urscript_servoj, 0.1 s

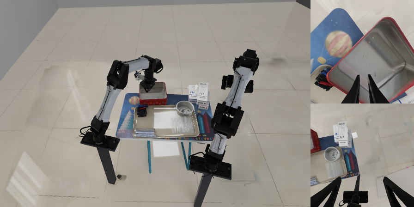R joints -13 76 97 -83 -5 -12, 275 -356 311, 49 -2 -87, 0 -100 2, 95. L joints -24 129 114 -72 -8 -89, 425 153 79, 11 12 -99, 91 -41 5, 19. Camera -599 -182 953, 71 19 -68, 26 -96 0
servoj([-0.2209, 1.3205, 1.6984, -1.4484, -0.0891, -0.2098]) # right
rq_move(0) # right
servoj([-0.4139, 2.2558, 1.9894, -1.2495, -0.1468, -1.5595]) # left
rq_move(204) # left

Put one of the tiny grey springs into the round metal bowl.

servoj([-0.3962, 2.3008, 1.9797, -1.1954, -0.1706, -1.5926]) # left
rq_move(202) # left
